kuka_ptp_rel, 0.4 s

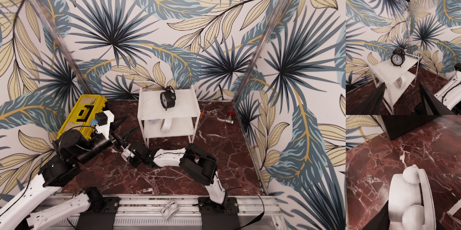R joints 64 116 71 2 -1 8, 233 171 68, 30 67 -68, 85 -51 -13, 42. L joints -45 44 60 -15 0 -1, 214 97 433, 70 -71 -1, -71 -70 2, 65. Camera -104 -67 889, 62 -1 -78, 0 -100 1

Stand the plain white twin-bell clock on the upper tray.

R: PTP_REL {A1 -1.32, A2 -7.69, A3 0.10, A4 -8.25, A5 -1.37, A6 -0.99}
R: GRIP(22.5)
L: GRIP(65.6)
